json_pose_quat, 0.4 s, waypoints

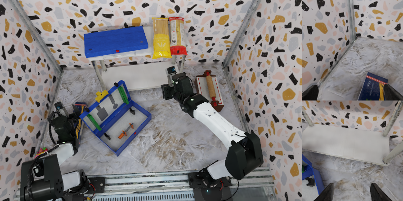R 410 -122 235, 80 27 -54, 30 -95 -4, 55. L 349 412 143, 89 41 -21, 40 -91 -7, 95. Camera -121 -12 949, 53 -3 -85, -5 -100 0
{"right": {"position": [0.410, -0.122, 0.235], "rotation": [0.090, -0.869, -0.122, -0.471], "gripper": 0.055}, "left": {"position": [0.349, 0.412, 0.143], "rotation": [0.156, -0.767, -0.138, -0.608], "gripper": 0.095}}

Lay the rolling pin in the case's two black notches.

{"right": {"position": [0.404, -0.179, 0.224], "rotation": [0.078, -0.870, -0.142, -0.465]}, "left": {"position": [0.349, 0.411, 0.143], "rotation": [0.156, -0.766, -0.137, -0.608]}}
